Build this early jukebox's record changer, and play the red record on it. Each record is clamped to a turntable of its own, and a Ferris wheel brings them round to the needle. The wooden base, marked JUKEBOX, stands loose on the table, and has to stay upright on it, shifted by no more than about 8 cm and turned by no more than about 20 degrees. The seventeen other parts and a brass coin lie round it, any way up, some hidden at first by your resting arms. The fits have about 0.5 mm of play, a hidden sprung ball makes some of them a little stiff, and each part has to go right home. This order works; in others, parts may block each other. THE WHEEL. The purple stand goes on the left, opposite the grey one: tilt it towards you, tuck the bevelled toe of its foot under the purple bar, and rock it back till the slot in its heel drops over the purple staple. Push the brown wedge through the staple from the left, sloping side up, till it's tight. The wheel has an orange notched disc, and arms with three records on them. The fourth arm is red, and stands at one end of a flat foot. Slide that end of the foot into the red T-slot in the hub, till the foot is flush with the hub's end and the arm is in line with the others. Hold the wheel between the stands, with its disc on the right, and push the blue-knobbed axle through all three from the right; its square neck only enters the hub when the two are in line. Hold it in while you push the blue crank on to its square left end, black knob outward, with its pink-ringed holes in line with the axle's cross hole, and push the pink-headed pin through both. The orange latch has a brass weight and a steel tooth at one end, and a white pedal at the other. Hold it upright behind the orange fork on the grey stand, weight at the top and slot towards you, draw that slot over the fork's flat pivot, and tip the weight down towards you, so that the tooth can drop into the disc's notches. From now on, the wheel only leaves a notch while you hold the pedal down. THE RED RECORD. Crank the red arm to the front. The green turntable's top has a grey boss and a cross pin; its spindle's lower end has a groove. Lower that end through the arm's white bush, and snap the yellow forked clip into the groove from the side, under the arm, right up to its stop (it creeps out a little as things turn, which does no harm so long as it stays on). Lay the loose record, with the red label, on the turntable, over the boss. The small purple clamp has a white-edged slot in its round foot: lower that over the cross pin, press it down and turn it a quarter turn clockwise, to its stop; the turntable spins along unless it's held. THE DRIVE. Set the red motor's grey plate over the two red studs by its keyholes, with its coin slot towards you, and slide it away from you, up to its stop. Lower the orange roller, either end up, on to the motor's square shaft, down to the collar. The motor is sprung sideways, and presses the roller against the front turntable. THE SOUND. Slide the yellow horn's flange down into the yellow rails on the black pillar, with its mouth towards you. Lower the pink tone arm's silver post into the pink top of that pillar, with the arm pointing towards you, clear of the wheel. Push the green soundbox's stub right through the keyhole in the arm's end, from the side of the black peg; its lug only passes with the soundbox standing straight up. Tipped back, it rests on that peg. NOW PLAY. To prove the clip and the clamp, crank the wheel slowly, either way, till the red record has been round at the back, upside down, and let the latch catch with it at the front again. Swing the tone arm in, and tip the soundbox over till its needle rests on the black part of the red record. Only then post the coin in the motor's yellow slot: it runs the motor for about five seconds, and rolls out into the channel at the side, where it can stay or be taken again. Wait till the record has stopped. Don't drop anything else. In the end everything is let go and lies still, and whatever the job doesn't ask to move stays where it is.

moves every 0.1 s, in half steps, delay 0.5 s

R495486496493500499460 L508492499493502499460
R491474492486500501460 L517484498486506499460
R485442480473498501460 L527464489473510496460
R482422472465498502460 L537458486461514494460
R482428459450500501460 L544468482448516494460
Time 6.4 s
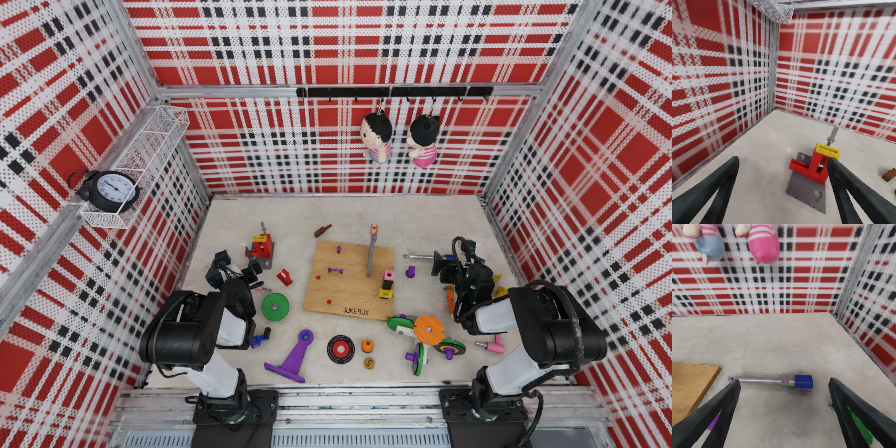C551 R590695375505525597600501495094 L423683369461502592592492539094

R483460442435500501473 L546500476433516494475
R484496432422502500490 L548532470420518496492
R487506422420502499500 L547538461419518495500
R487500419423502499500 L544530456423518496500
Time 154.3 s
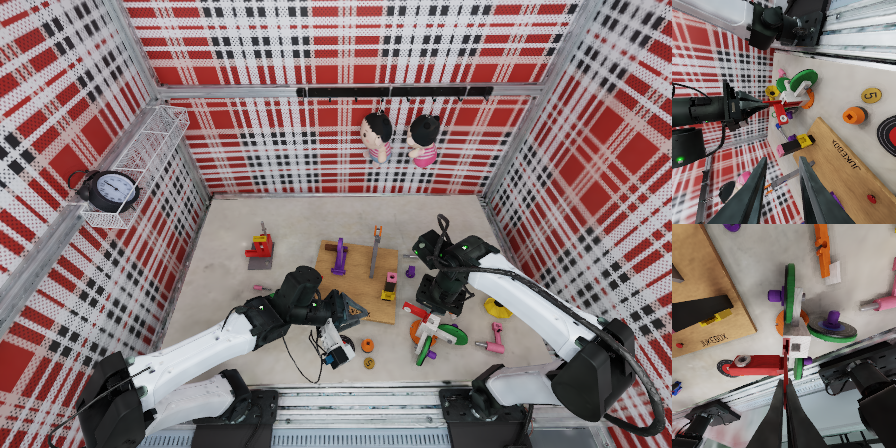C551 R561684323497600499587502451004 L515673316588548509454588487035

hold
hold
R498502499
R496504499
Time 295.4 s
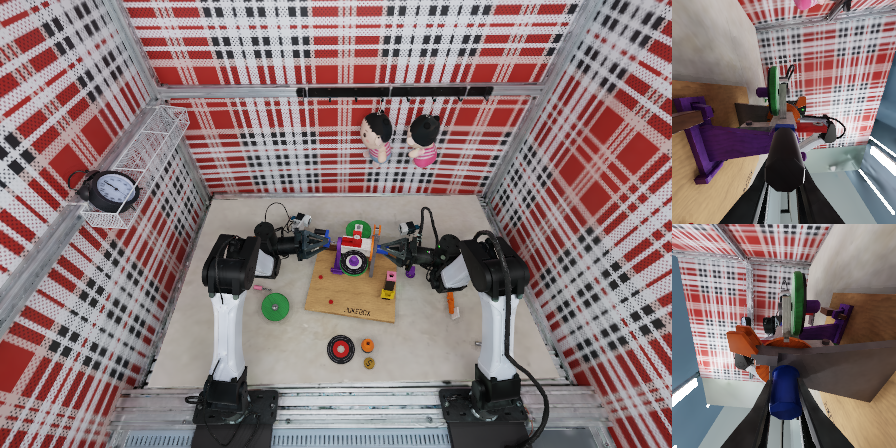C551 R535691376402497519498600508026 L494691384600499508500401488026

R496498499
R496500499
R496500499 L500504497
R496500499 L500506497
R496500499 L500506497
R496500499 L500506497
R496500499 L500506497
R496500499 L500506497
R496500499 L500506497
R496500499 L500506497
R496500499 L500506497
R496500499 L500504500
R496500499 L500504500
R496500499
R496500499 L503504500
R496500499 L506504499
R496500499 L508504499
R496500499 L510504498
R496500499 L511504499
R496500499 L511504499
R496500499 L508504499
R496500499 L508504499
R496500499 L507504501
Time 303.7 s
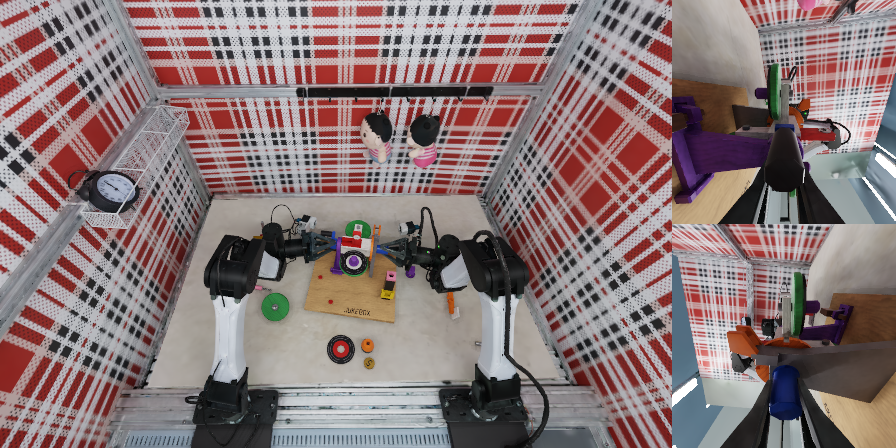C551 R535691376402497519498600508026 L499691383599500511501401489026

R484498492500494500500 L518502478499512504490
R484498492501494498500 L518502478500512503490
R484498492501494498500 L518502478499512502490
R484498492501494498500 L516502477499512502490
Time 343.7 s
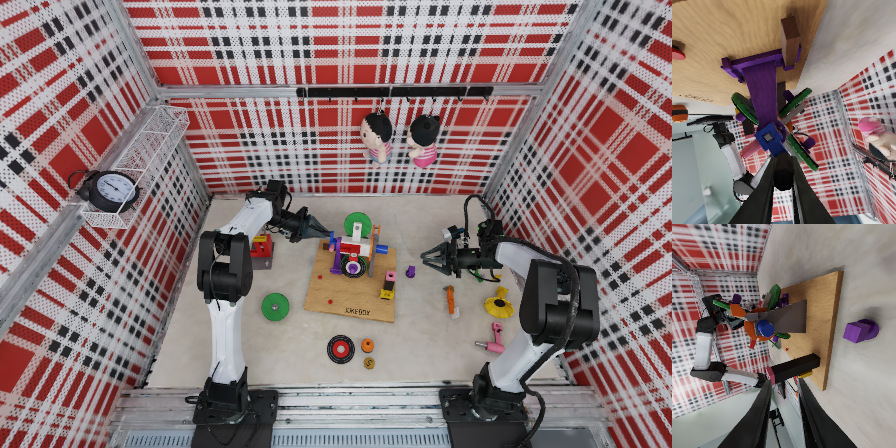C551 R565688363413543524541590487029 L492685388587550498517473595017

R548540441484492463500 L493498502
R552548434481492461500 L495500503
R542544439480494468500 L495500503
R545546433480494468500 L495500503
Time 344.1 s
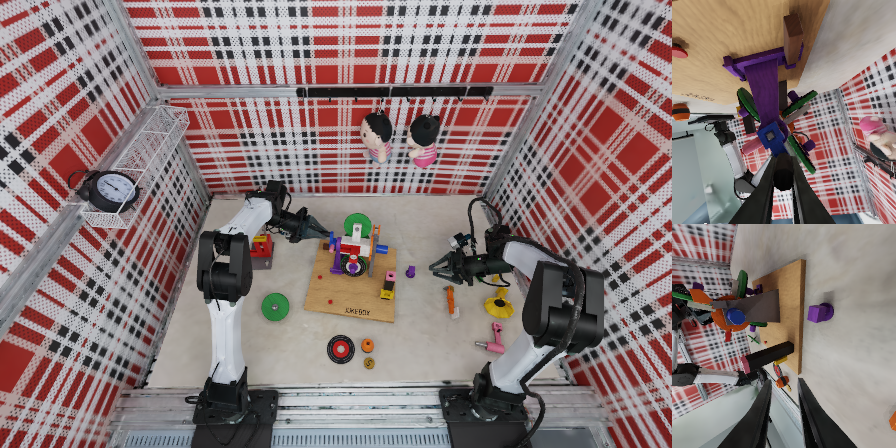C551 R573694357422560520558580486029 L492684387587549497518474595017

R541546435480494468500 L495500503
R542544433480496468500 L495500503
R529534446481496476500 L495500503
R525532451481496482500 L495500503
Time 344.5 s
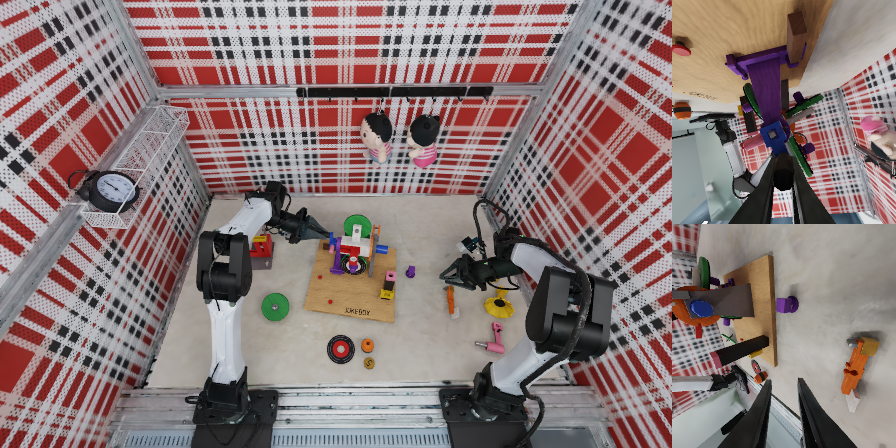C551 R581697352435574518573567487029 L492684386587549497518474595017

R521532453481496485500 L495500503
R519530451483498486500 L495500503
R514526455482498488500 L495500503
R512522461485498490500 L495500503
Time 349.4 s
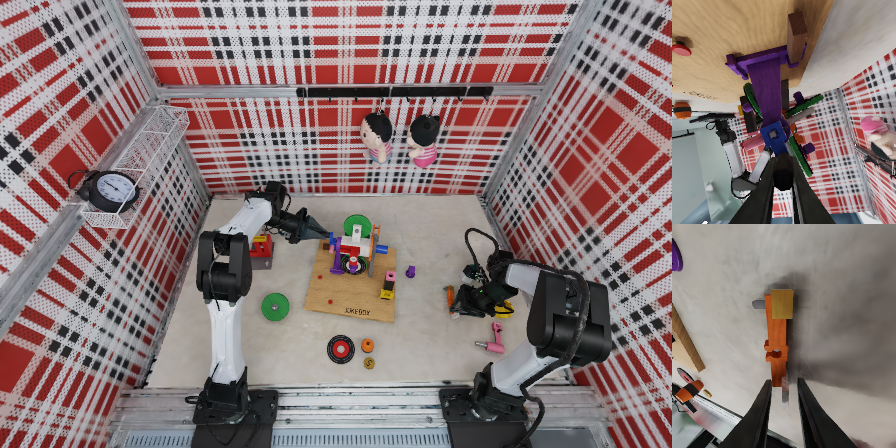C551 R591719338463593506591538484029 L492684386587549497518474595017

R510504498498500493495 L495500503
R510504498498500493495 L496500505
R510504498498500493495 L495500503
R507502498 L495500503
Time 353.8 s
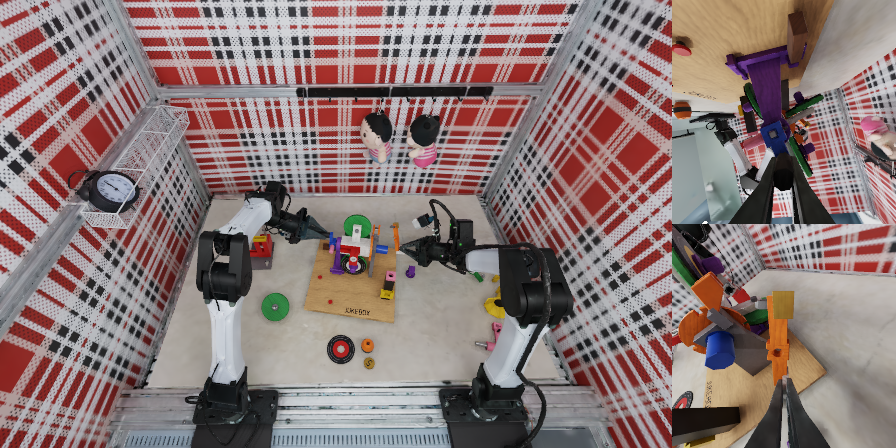C551 R553700385419540542557539573006 L492684386587549497518474595017

R459438518543470520495 L496500505
R460444511544468518495 L496500505
R463448504543468517495 L496500505
R466450500541468516495 L496500505
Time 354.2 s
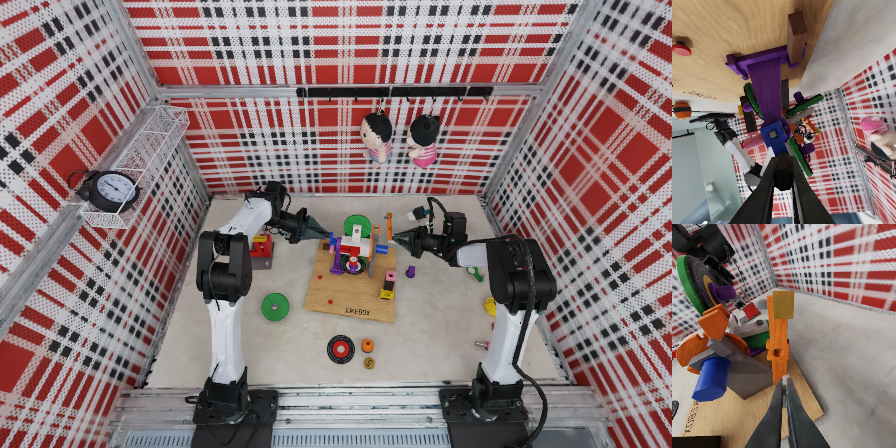C551 R547696393412526540546531583006 L492684386587549497518474595017

R473456496537472512495 L496500505
R475460490534474510495 L496500505
R476464488532476508495 L496500505
R476470485532476508495 L496500505
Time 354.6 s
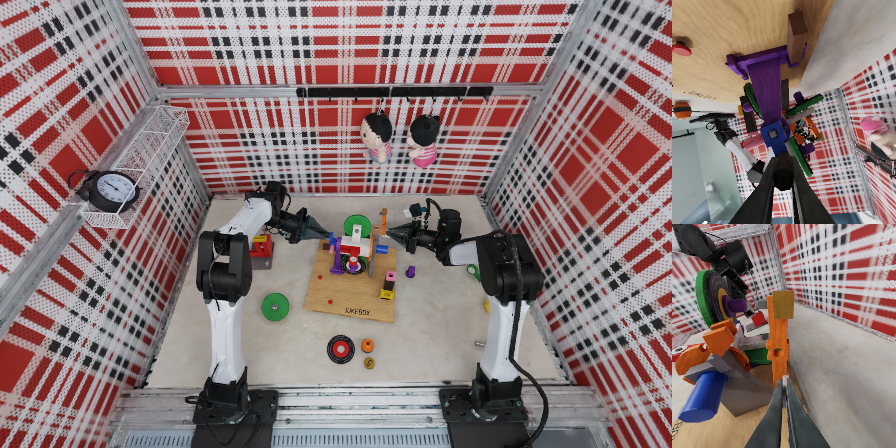C551 R543694396407515535537523590006 L492684386587549497518474595017

R477476484531476507495 L496500505
R483476486526480506495 L496500505
R489474488522484505495 L496500505
R494472492519486502495 L496500505
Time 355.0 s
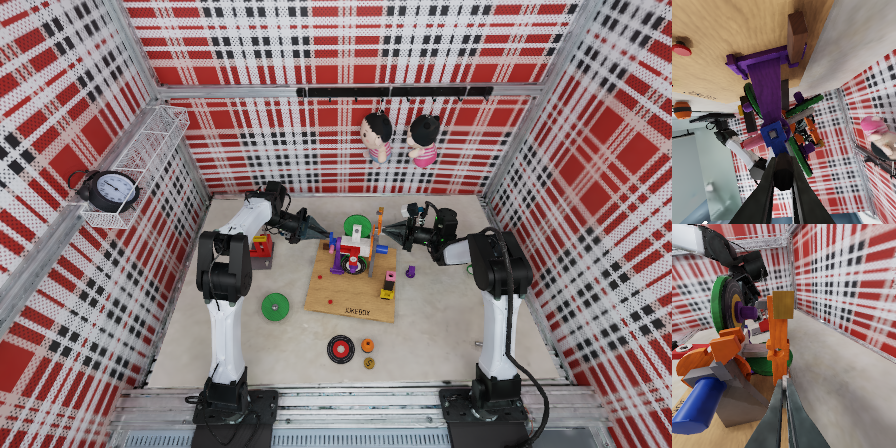C551 R539692397404507528529514595006 L492684386587549497518474595017

R495474493516488503495 L496500505
R494478495514490501495 L496500505
R495482493512490502495 L496500505
R495486496510492500495 L496500505
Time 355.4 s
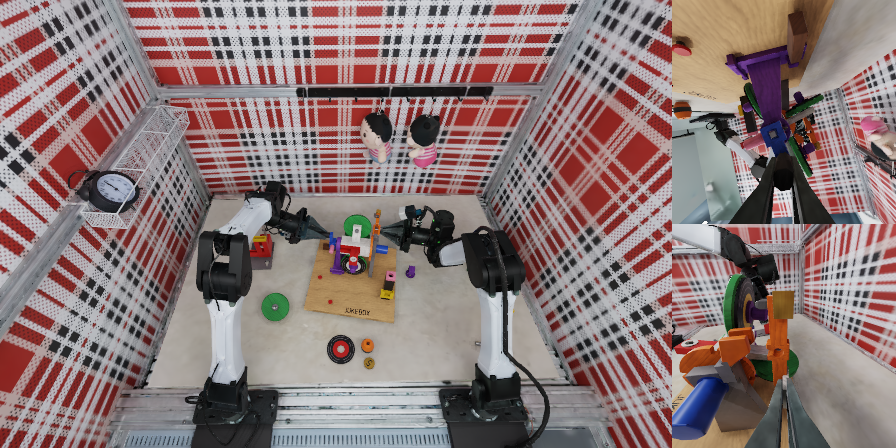C551 R536692396403503522523508597006 L492684386587549497518474595017

R495492496507494501495 L496500505
L496500505
L496500505
L496500505
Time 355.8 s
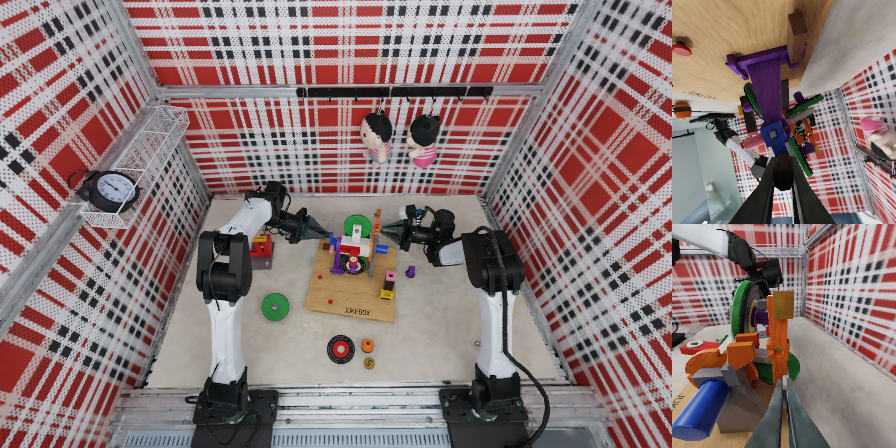C551 R536690396402501520520504598006 L492684386587549497518474595017

L496500505
L496500505
R501502498 L496500505
R501504496498504499495 L496500505
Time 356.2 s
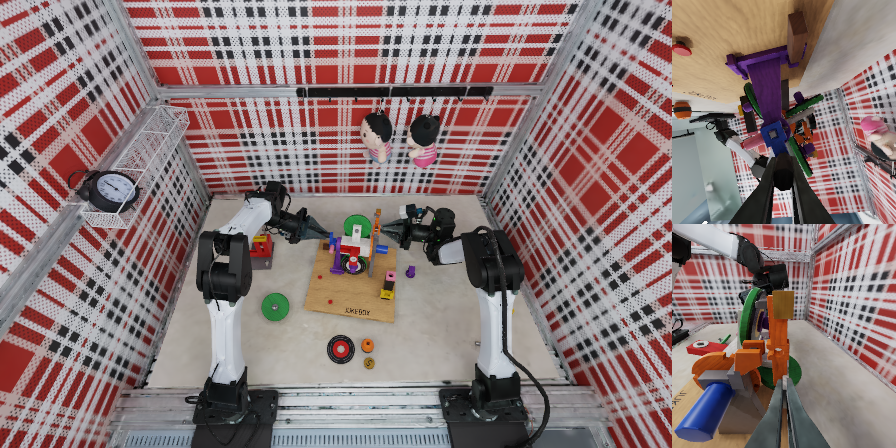C551 R535688395401500517517500599006 L492684386587549497518474595017

R501502496 L496500505
R501504496 L496500505
R501502496 L496500505
R501502496 L496500505
R501502496 L496500505
L496500505
R501494498 L496500505
R502490501 L496500505
R502488501 L496500505
R500486500 L496500505
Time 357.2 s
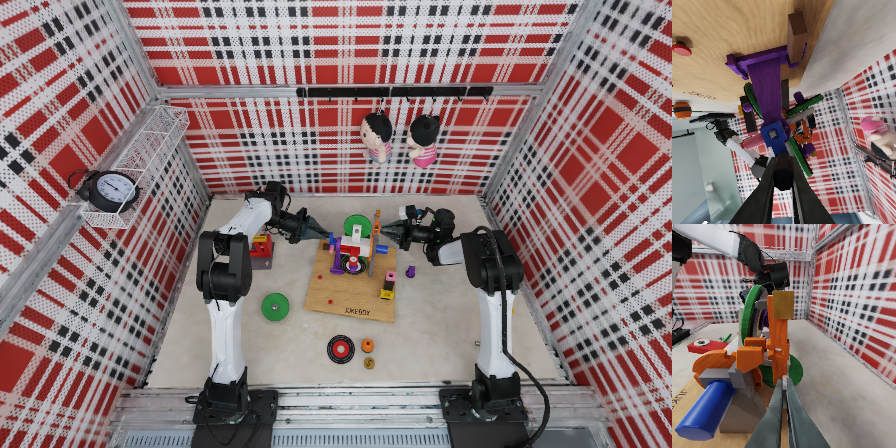C551 R535689395401500516516501599006 L492684386587549497518474595017

R500486500 L496500505
R500490500 L496500505
R500496500 L496500505
L496500505
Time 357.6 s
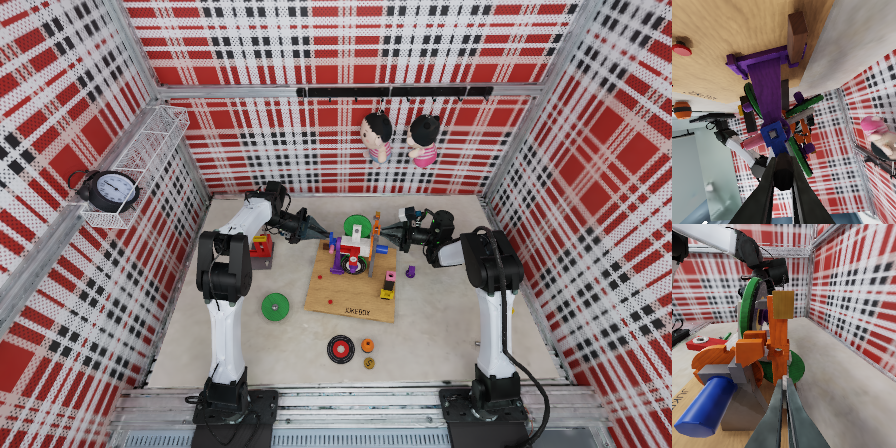C551 R535691394402501517517503598006 L492684386587549497518474595017

L496500505
R500500497 L496500505
R499500494 L496500505
R498498493 L496500505
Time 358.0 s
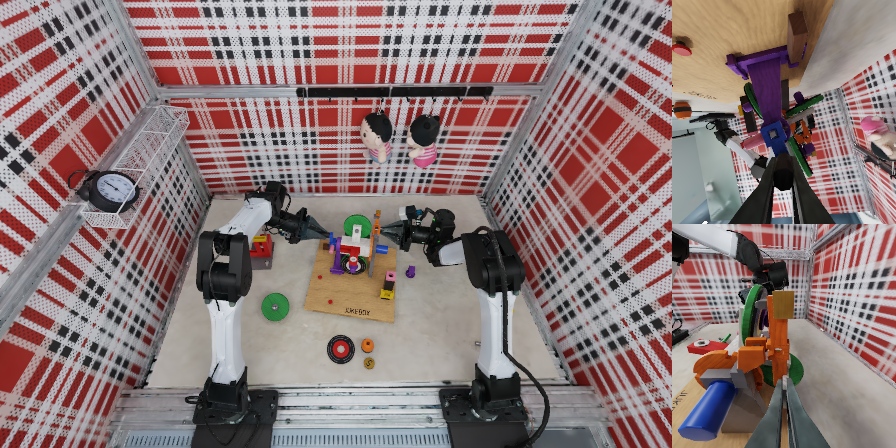C551 R535689394402500518518501598006 L492684386587549497518474595017

R499496492 L496500505
R498494493501498498495 L496500505
R499494494503498500495 L496500505
R498494496 L496500505
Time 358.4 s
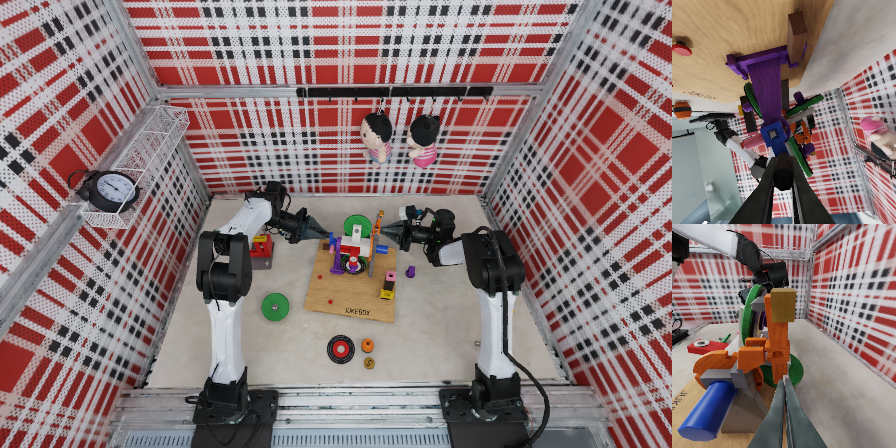C551 R535689394402501518518501598005 L492684386587549497518474595017

R498494496 L496500505
R498494496 L496500505
R498494496 L496500505
R498494496 L496500505
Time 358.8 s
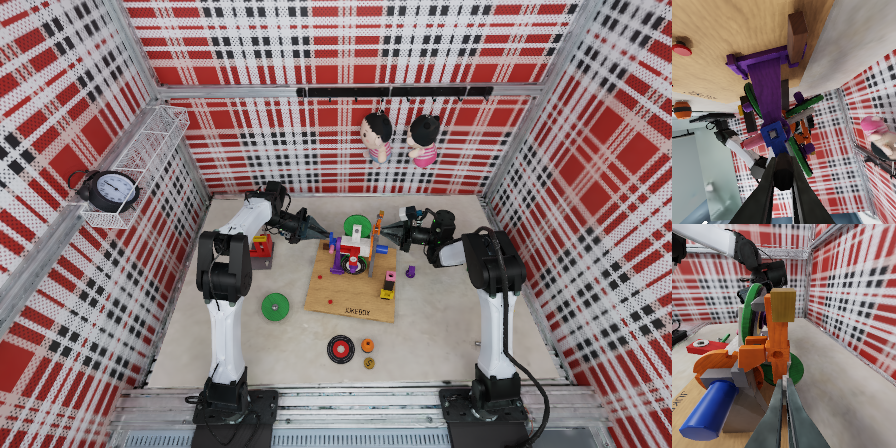C551 R536689394402501519519502598006 L492684386587549497518474595017

R498496496 L496500505
R498494496 L496500505
R498494496 L496500505
R498496496 L496500505
R498496496 L496500505
R498496496 L496500505
R498496496 L496500505
R498498496 L496500505
R498498496 L496500505
R498498496 L496500505
R498498496 L496500505
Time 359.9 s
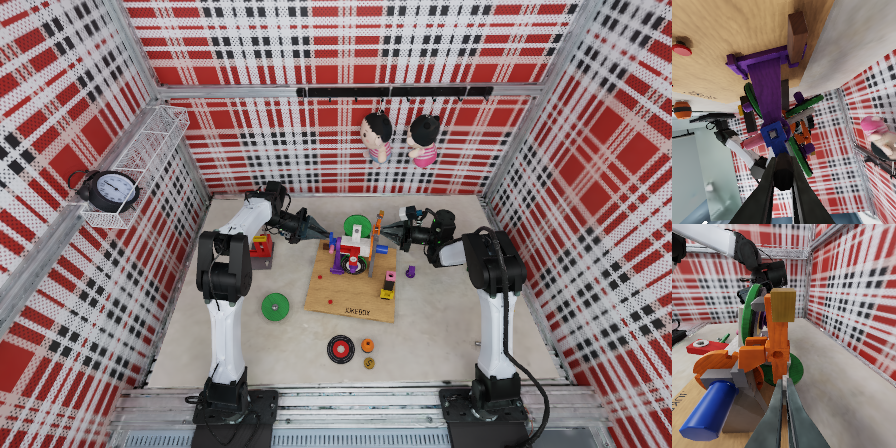C551 R536689394402501519519501598006 L492684386587549497518474595017

R498498496 L496500505
R498498496 L496500505
R498498496 L496500505
R498498496 L496500505
R498498496 L496500505
R498498496 L496500505
L496500505
L496500505
R503502497 L496500505
R507504495 L496500505
R504506495 L496500505
R502508494 L496500505
R498508496 L496500505
R493508496 L498500506
R498508496 L498500506
R503508497 L498500506
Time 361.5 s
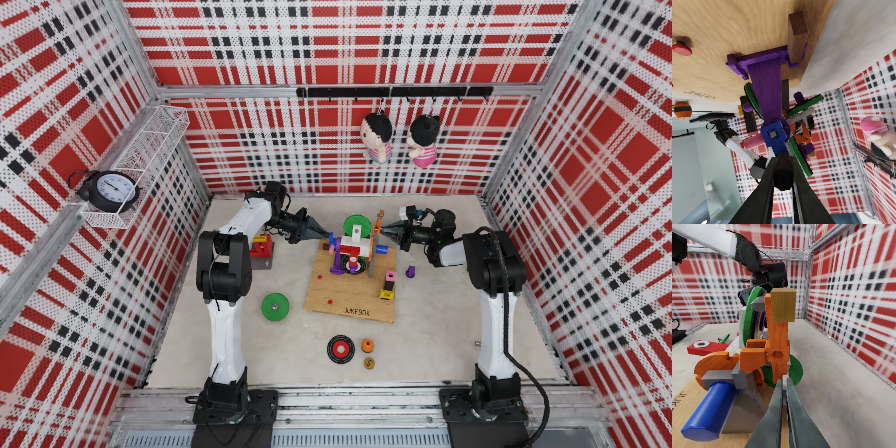C551 R536688394402500519519500598006 L492684386587549497518475595017

R503508497 L498500506
R503508497 L498500506
R503508497 L498500506
R503508497 L498498506
R503508497 L498500506
R503508497 L499500504
R503508497 L499500504
R503508497 L498500506
R504510498 L498500506
R504512498 L499500504
R504512498 L498500506
R504512498 L498500506
R504512498 L499500504
R504512498 L498500506
R504512498 L499500504
R504512498 L499500504
R504512498 L498500506
R504512498 L499500504
R504512498 L499500504
R504512498 L499500504
R504512501 L499500504
R505512507 L499500504
R505512507 L498500506
R505512507 L499498504
R505512507 L499500504
R505512507 L498500506
R505512507 L499500504
R505512507 L499500504
R505512507 L499500504
R505512507 L498500506
R505508509 L499500504
R504506514 L499500504
R503502518498500499495 L499500504
R502502523 L499498504
R502506523 L499500504
R502508523497506500495 L499498504
R503510521497508500495 L499500504
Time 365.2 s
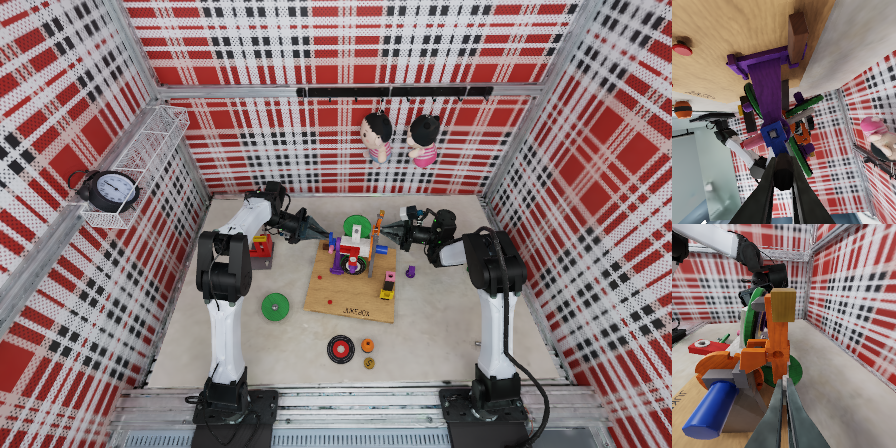C551 R536688394402500519519500598006 L492684386587549497518475595017

R503510521497508500495 L499500504
R503510521497508500495 L499500504
R503512521497508500495 L499498504
R503510521497508500495 L499500504
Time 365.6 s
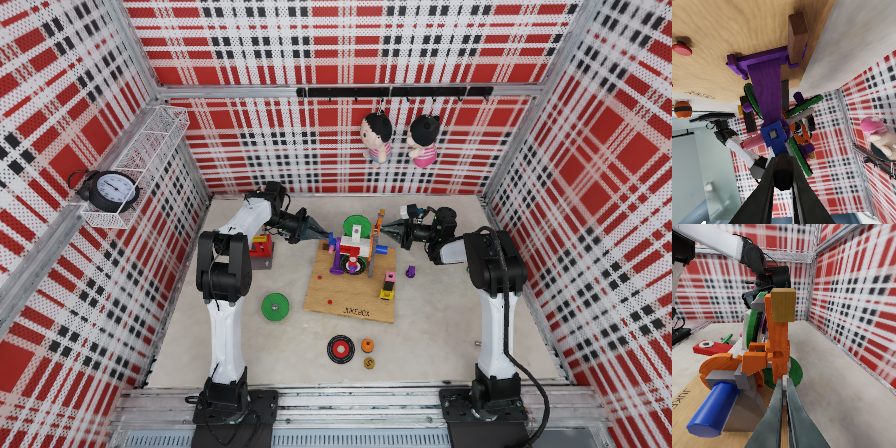C551 R536687394401500516516499599006 L492684386587549497518475595017

R502512520497508500495 L499500504
R503514518494510501495 L499498504
R504514517493510499495 L499500504
R504510514494508501495 L499498504
R503504513496508499495 L499500504
R502504510496506499495 L499500504
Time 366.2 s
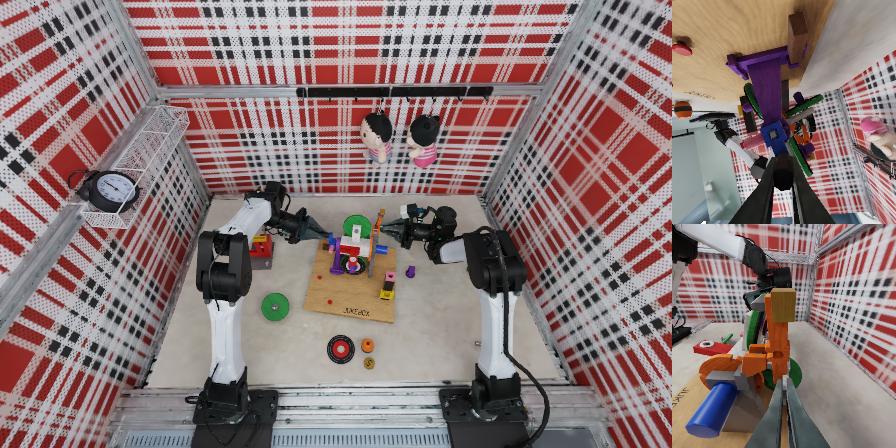C551 R536686394401500515515497599006 L492684386587549497518475595017

R502502507 L499498504
R502500504 L499498504
L499498504
R502496501 L499498504
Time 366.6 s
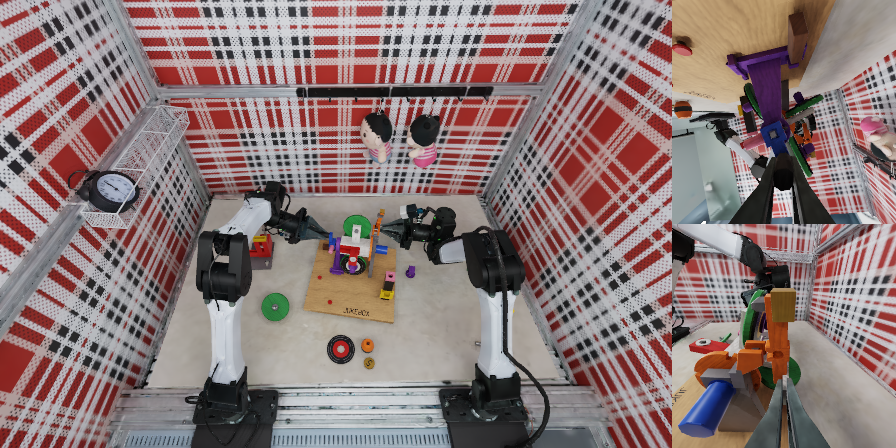C551 R536688395401500517517498599006 L492684386587549497518475595017

R501496498 L499500504
R501496498 L499500504
R500496497 L499498504
R500496497 L499500504
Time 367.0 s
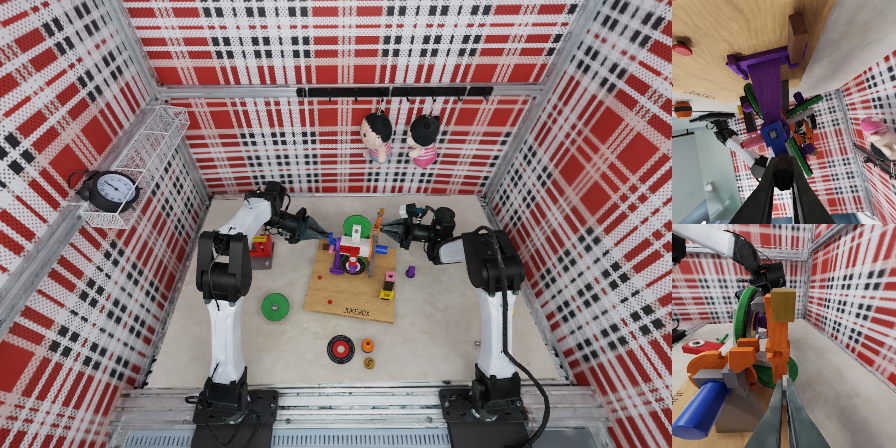C551 R536689396402501519519501598006 L492684386587549497518475595017

R500496497 L499500504
R500496497 L499500504
R500496497 L499498504
R498496499 L499500504
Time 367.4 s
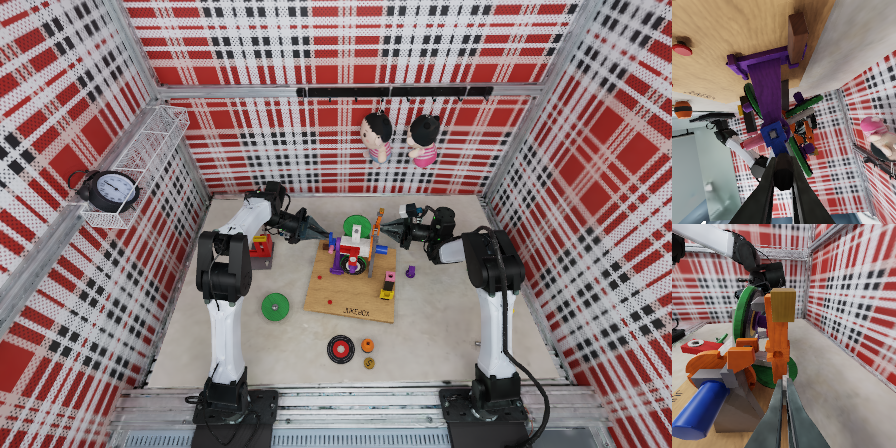C551 R536689396402501519519500598006 L492684386587549497518475595017

R500496497 L499500504
R498496496500500497495 L499498504
R498498490499500494495 L499500504
R496498486498500490495 L499500504
R496492483499500489495 L499498504
R495494481497498487495 L499498504
R494502479496498486495 L499498504
R492510478493500486495 L499500504
R492508481493500489495 L499500504
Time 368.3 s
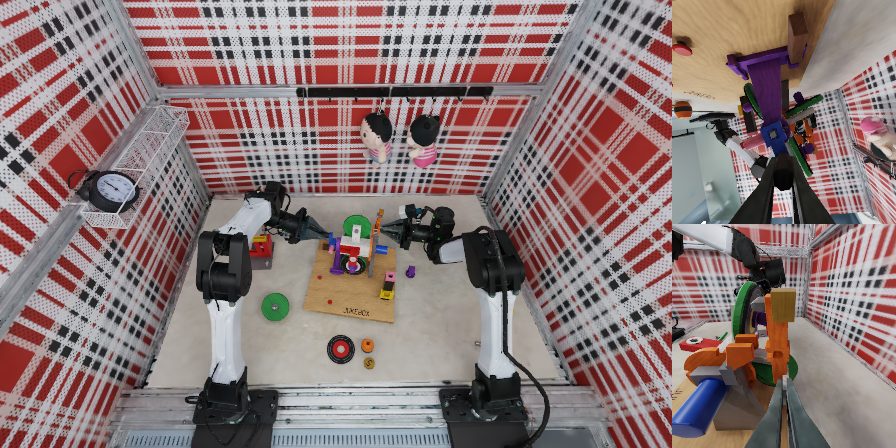C551 R536690396402502519519501598006 L492684386587549497518475595017

R494504485495500493495 L499500504
R495500488 L499498504
R496498489 L499500504
R495496491 L499498504
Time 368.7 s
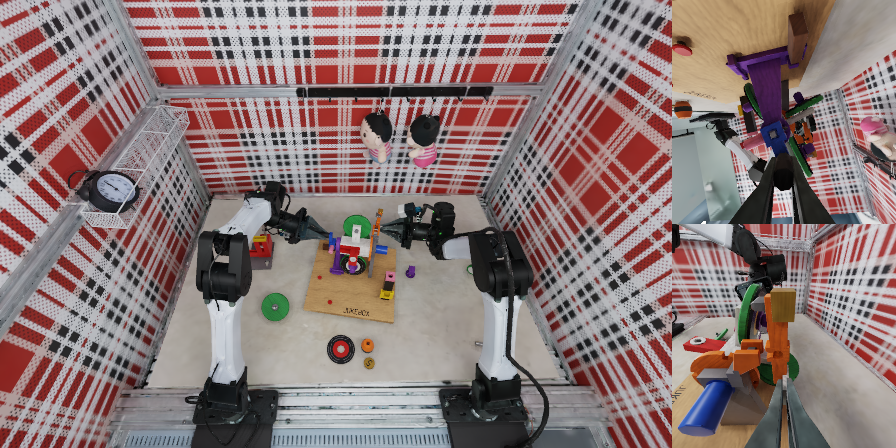C551 R536689395402509519519500598006 L492684386587549497518475595017

R495492491 L499498504
R496492492 L499498504
R498494493 L499500504
L499498504
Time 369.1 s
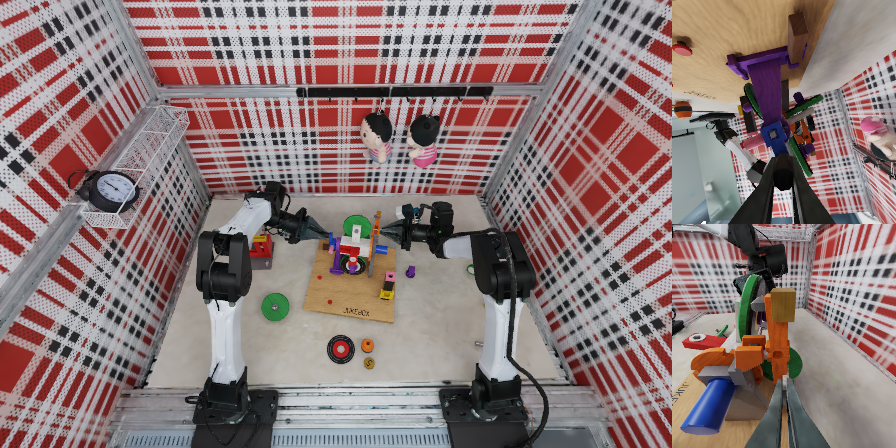C551 R536690394403512519519501598006 L492684386587549497518475595017

L499498504
L499500504
L499498504
L499498504
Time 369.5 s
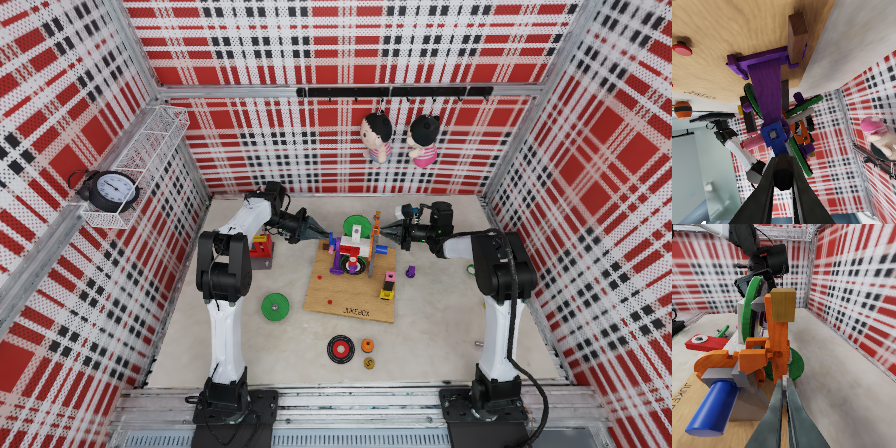C551 R535689393403512519519501598006 L492684386587549497518475595017

L499498504
L499498504
L499500504
L499500504
R498498496 L499498504
R498498496 L499498504
R498496493 L499500504
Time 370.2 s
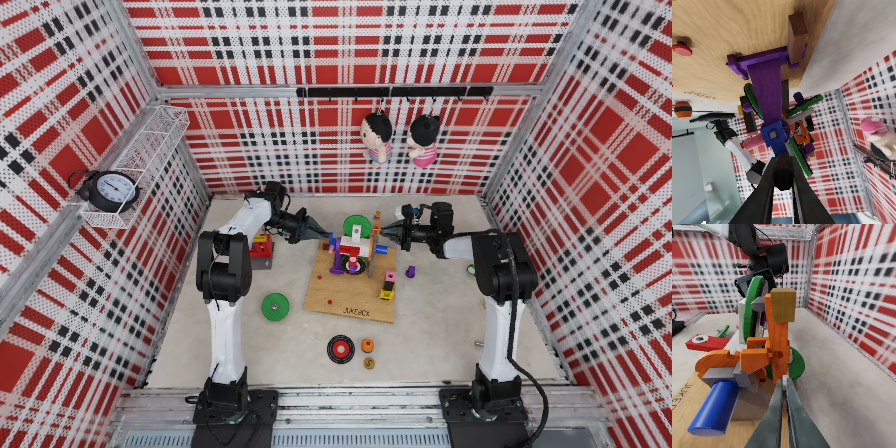C551 R536689393403512519519501598006 L492684386587549497518475595017

R498494493 L499500504
R498492493 L499498504
R498492493 L499498504
R498494496 L499498504
R498496499 L499498504
R499496502 L499500504
R499496502 L499498504
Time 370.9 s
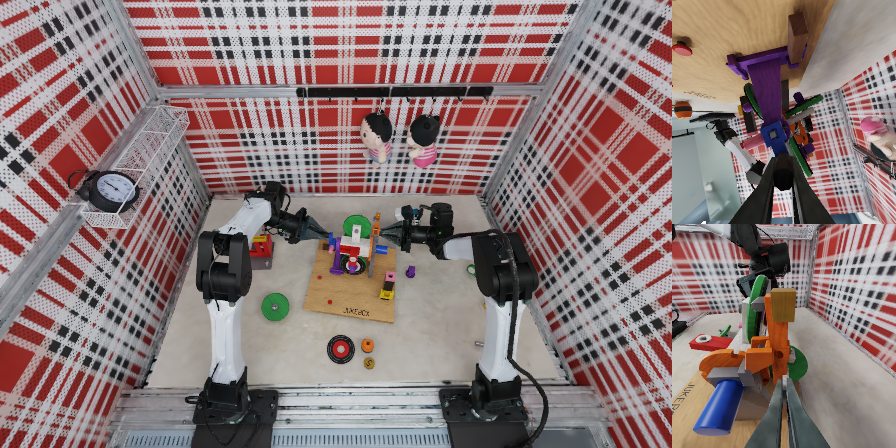C551 R535689392403513519519502598006 L492684386587549497518475595017

R499496502 L499498504
R500496503 L499498504
R499496502 L499498504
R499496502 L499498504
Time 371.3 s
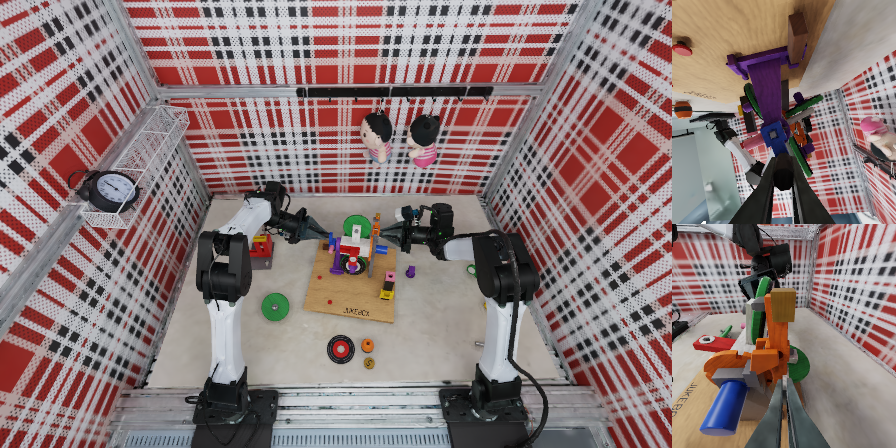C551 R535689391403513518519502598006 L492684386587549497518475595017

R499496502 L499498504
R500496503 L499498504
L499500504
R499496502 L499498504
L499498504
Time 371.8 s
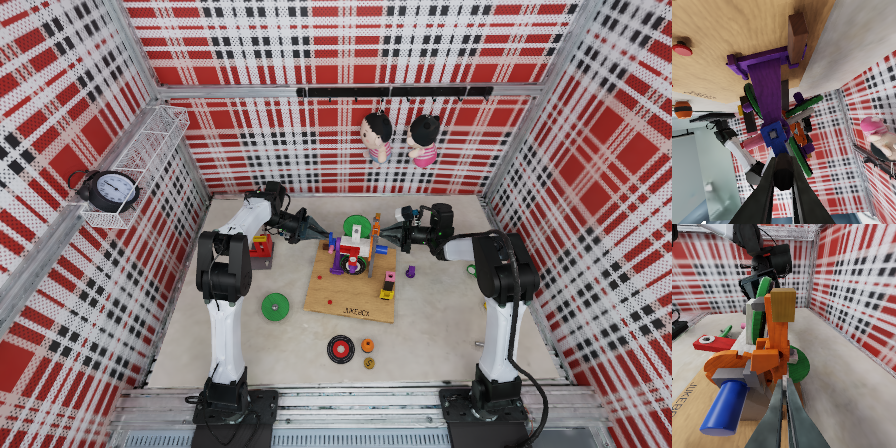C551 R535689391403512518519502598006 L492684386587549497518475595017

L499498504
L499498504
L499498504
R500498497 L499498504
R499498494
R499500492
R499500486
R498500483
R498502483
R497502487
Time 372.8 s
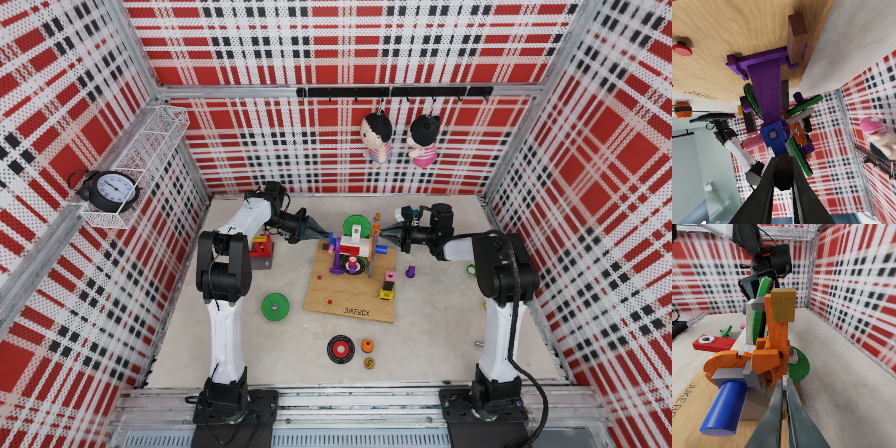C551 R535689391403512519519501598006 L492684386587549497518475595017

R499502492
R499502492
R499502492
R499502492
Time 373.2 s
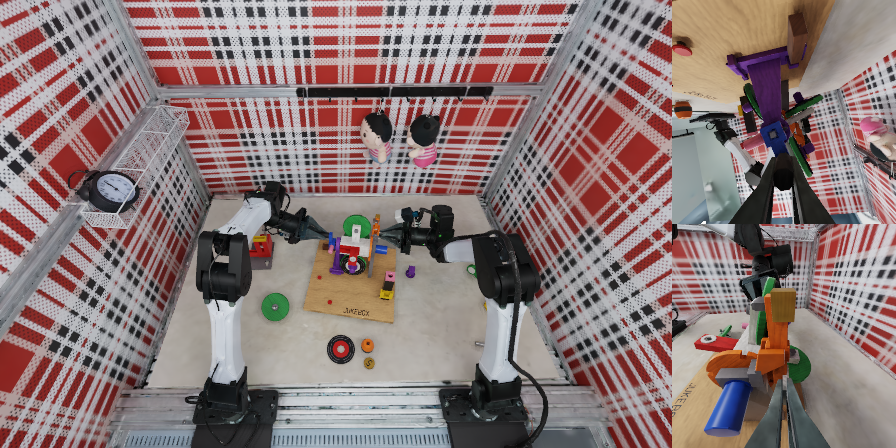C551 R535689390403512519520500598006 L492684386587549497518475595017

R499502494
R501502496
R501502496
R501502496
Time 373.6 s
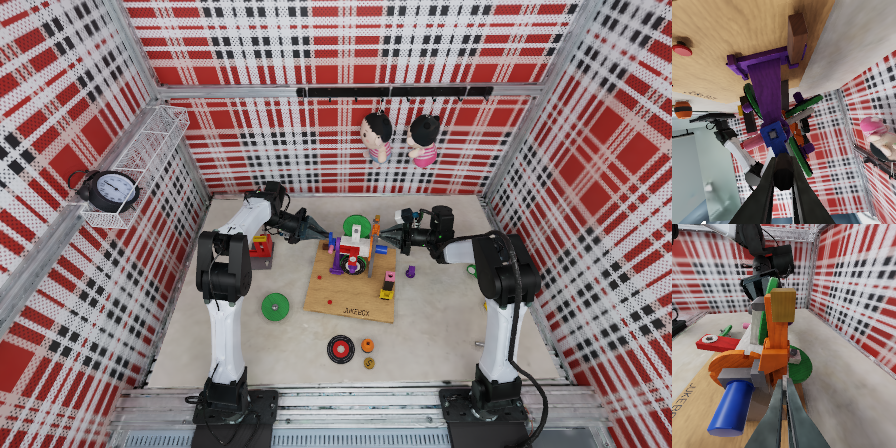C551 R535689389403512520520500598006 L492684386587549497518475595017

R501504496
R501502496
R500502497
R500502497
R500502497
R500502497
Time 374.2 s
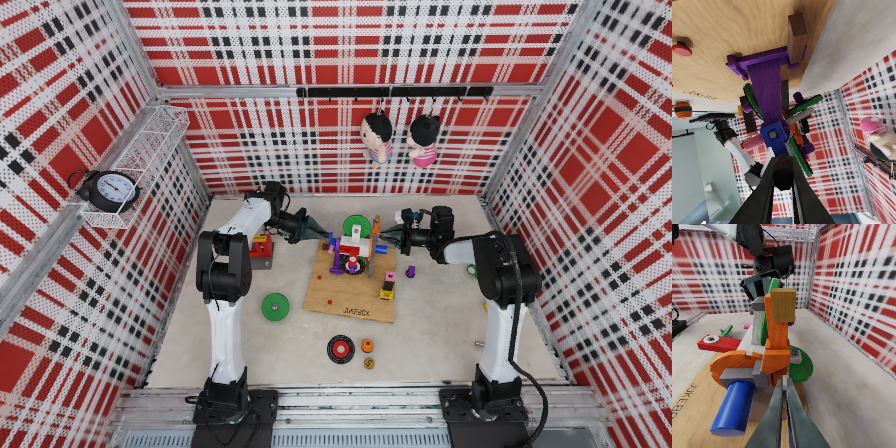C551 R535689389403512520520500598006 L492684386587549497518475595017

R500502500506498499508
R502502504513498497500
R504500508525498495500
R504498514536498491500
R504496517545498490500
R504494517549500491500
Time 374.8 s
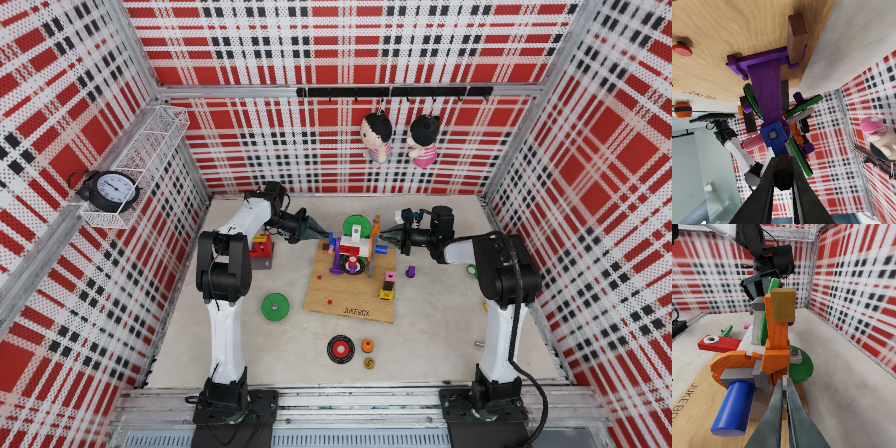C551 R535689389403512520520500598006 L492684386587549497518475595017

R506494518552500491500
R505492519554500491500
R506490521559500492500
R506488521559500492500
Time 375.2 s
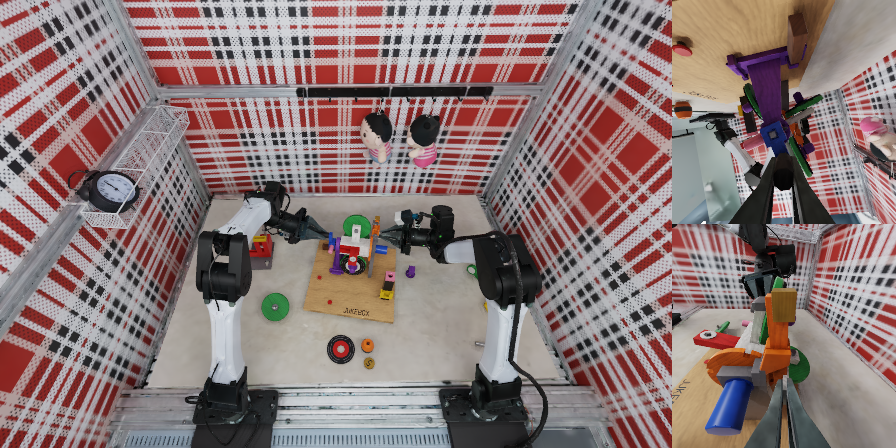C551 R535689390403513521519488597006 L492684386587549497518475595017

R506488521559500492500
R506486521560500493500
R506484521562500491500
R508484519562498491500
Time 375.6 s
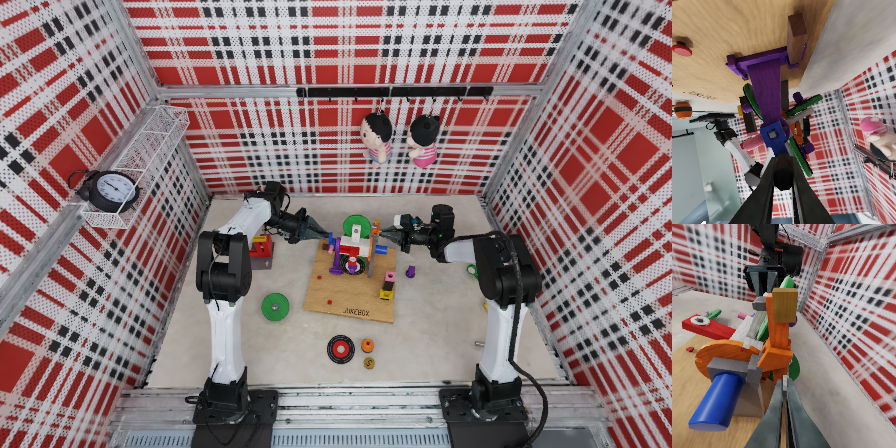C551 R535688392404513523518469593006 L491684386587549497518475595017

R508484519563498493500
R508484519563498493500
R506484518562498494500
R504484517560498493500
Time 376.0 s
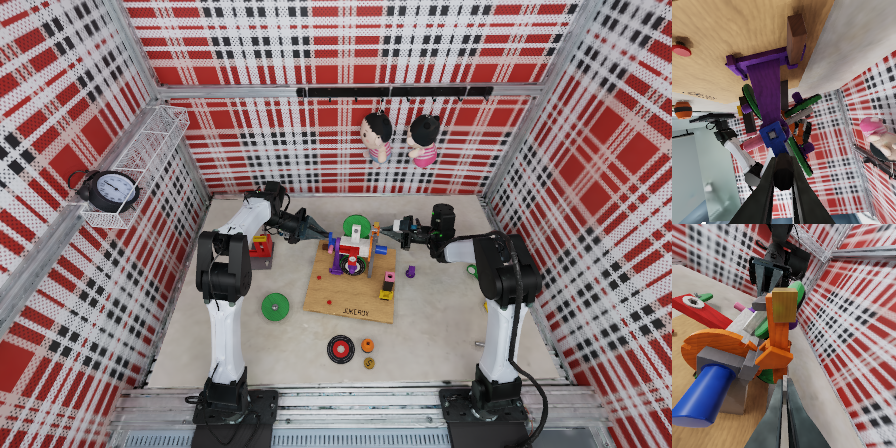C551 R535687393404512526517451585006 L491684386587549497518475595017

R506484515560498493500
R506484515559498494500
R505484512559498494500
R505486512558498493500
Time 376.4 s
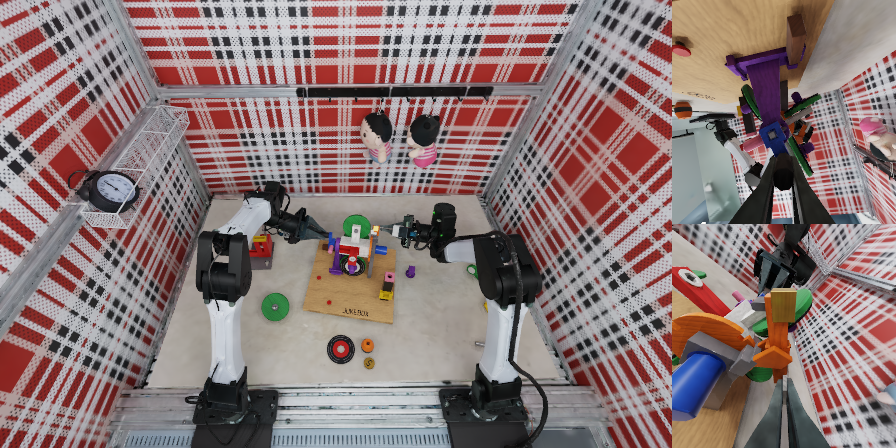C551 R536685395405510528514431571006 L491684386587549497518475595017

R507484511558500493500
R505484509556500495500
R505488509544500497500
R505492509531500500500
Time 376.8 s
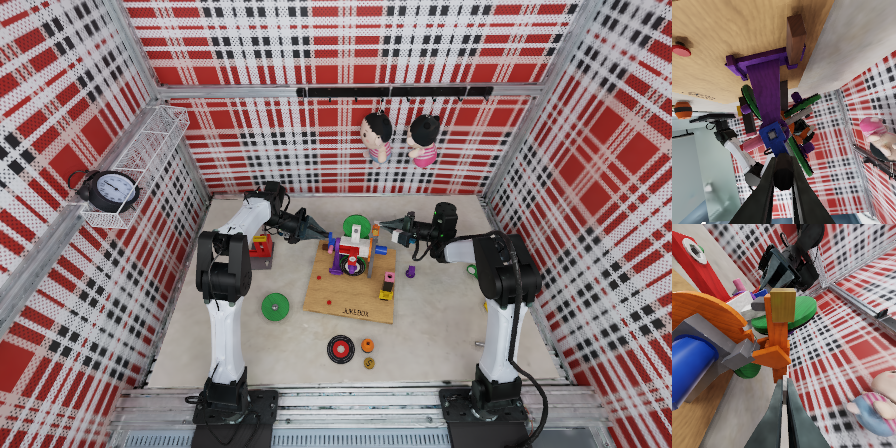C551 R536682396405507530510415552006 L491684386587549497518475595017

R505498509520500501500
R505498509514500501500
R505500509512500502500
R504500508509500502500
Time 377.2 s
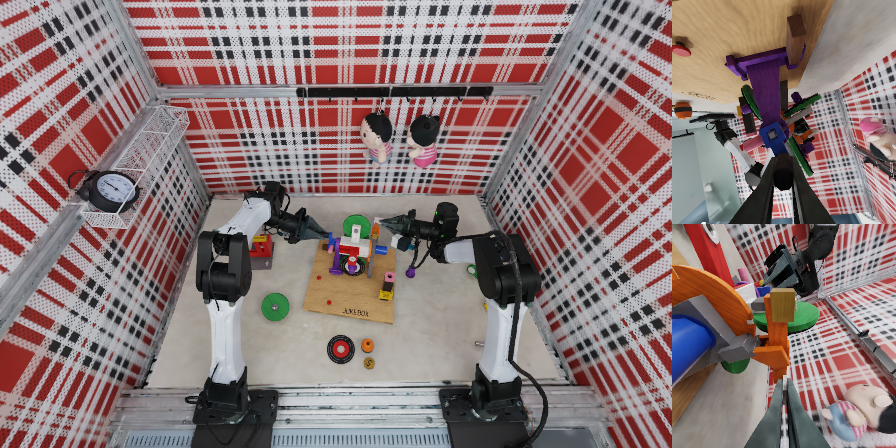C551 R536680397405504530506405532006 L491684386587550497518475595017

R504500508507500501500
R502502507
R502502507
R501502506
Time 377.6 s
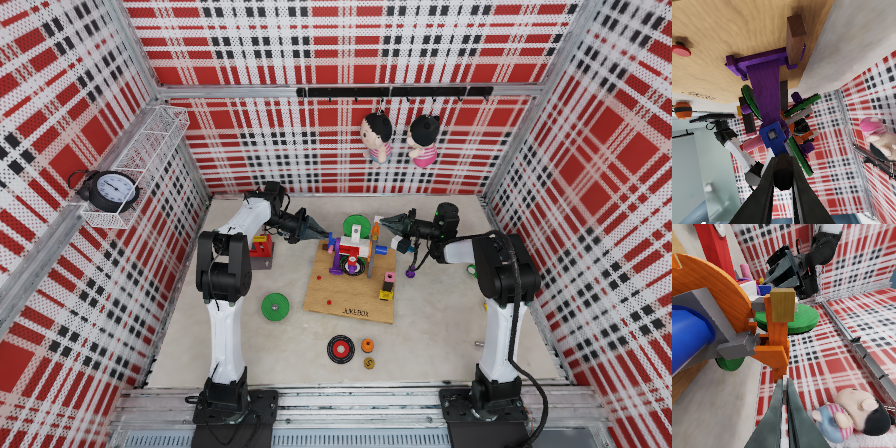C551 R536679397405503530505403524006 L491684386587550497518475595017

R501504506
R501504506
R502504504
R503504505
